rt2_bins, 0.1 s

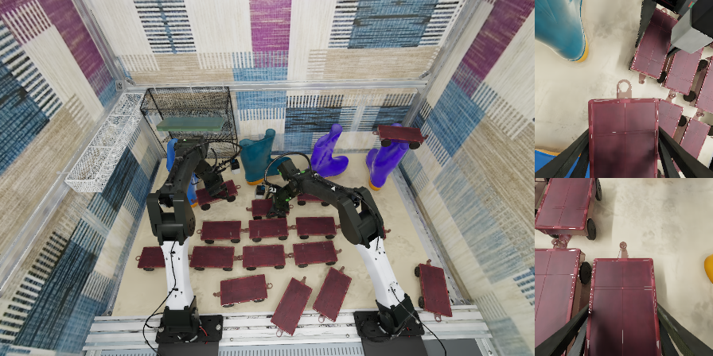R 415 54 40, -3 64 -77, 100 5 0, 75. L 442 224 131, -1 -41 -91, -92 -35 17, 75. Camera -114 57 879, 63 0 -78, -2 -100 -2

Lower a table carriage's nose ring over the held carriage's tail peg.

0 128 128 128 128 128 128 79 127 125 117 127 129 121 63
